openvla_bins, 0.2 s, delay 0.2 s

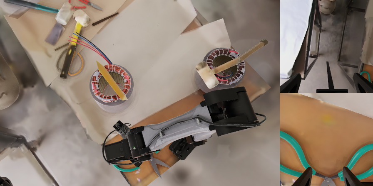R 5 198 897, 1 28 96, 69 -70 19, 54. L -351 244 603, -30 -6 95, 68 -71 17, 92. Camera 940, 0 -28 -96

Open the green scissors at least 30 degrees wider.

133 128 104 128 128 128 147 128 128 128 128 128 128 255
